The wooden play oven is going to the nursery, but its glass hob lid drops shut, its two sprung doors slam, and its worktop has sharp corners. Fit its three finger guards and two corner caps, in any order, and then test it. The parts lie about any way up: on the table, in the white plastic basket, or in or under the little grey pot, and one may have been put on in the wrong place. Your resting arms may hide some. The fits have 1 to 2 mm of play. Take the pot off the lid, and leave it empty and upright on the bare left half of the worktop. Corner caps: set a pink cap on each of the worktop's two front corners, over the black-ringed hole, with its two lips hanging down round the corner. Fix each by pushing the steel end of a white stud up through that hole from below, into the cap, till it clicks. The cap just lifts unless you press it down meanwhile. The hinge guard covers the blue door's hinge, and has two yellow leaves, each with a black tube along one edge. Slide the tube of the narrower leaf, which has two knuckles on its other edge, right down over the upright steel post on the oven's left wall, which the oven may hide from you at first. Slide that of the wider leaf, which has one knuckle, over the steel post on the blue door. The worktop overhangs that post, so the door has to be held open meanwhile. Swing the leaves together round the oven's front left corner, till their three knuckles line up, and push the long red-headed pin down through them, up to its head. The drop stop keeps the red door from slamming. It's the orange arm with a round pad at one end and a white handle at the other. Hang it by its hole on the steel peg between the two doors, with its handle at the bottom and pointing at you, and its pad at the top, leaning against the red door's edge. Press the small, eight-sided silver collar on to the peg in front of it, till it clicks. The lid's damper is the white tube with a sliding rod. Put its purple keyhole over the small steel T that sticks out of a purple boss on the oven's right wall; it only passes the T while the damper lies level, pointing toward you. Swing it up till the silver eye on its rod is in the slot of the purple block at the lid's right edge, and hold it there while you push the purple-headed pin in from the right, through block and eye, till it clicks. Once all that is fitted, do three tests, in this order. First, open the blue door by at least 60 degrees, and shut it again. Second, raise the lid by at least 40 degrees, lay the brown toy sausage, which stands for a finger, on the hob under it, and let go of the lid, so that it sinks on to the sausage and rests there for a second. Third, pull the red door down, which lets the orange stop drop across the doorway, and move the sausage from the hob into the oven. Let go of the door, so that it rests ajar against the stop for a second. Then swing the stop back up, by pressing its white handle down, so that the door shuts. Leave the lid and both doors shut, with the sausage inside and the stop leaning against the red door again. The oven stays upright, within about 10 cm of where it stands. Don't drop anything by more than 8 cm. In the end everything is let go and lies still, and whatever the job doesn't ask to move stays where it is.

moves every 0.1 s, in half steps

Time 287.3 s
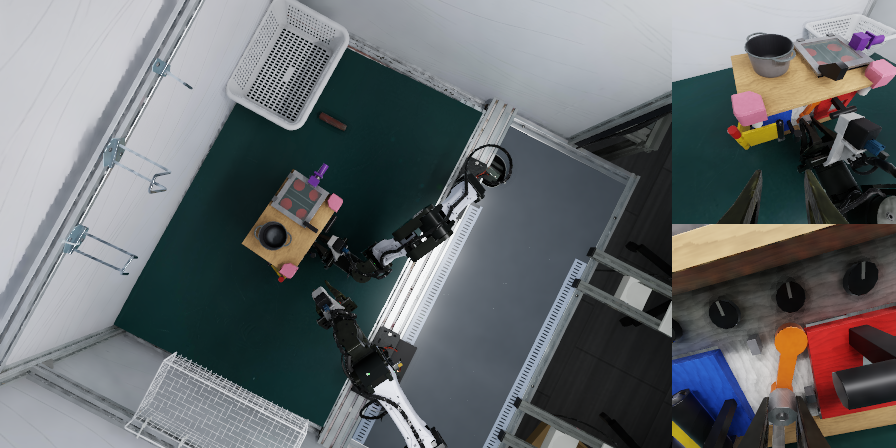C588 R481821256418500558556526579021 L489789222450551570581501558036

R494500506
R496498504
R496498504
R496498504
R496498504
R496498504
R497498503
R497498503
R497498503
R497498503
R497498503
hold
R499500501
R501500501
R503500500
R504502499
R504502499
R503502497
R504502499500500500514
R504502499500500500508
R503502497500500500506
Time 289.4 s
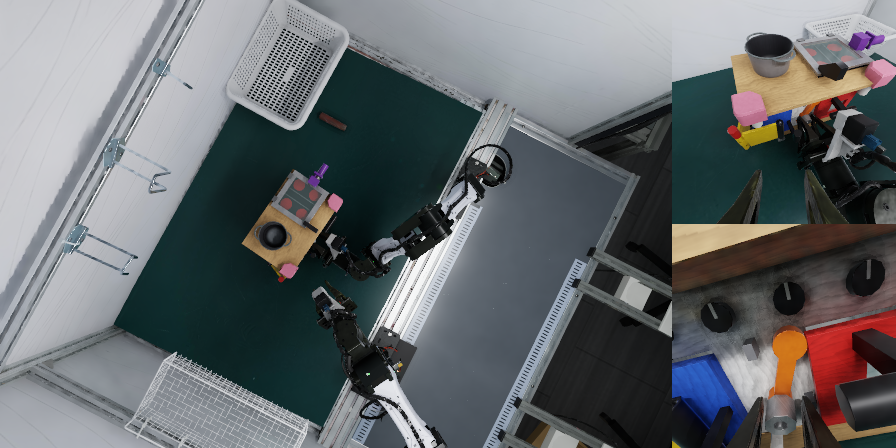C588 R480821257418500557555526579029 L489789222450551570581501558036

R510502490
R512502484
R513502487
R513502490
R534502480500504500500
